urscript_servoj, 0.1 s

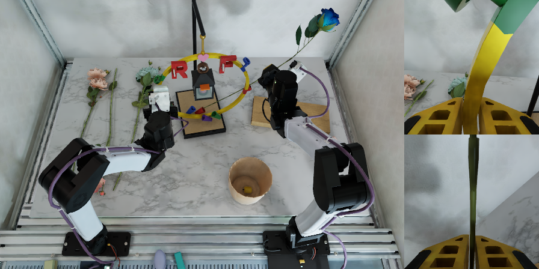R joints 12 94 58 24 12 48, 502 -247 232, 98 -3 -21, -17 -70 -69, 3. L joints -38 99 46 54 -49 3, 423 122 213, 99 17 -1, 16 -99 -4, 11. Camera -158 -9 950, 50 -1 -87, -1 -100 1
servoj([0.2137, 1.6361, 1.0132, 0.4126, 0.2118, 0.8381]) # right
rq_move(245) # right
servoj([-0.6681, 1.7364, 0.8055, 0.9388, -0.8555, 0.0483]) # left
rq_move(226) # left

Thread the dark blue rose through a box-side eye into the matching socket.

servoj([0.2204, 1.6421, 1.0024, 0.4224, 0.2157, 0.8350]) # right
rq_move(255) # right
servoj([-0.6648, 1.7376, 0.8038, 0.9504, -0.8695, 0.0361]) # left
rq_move(255) # left
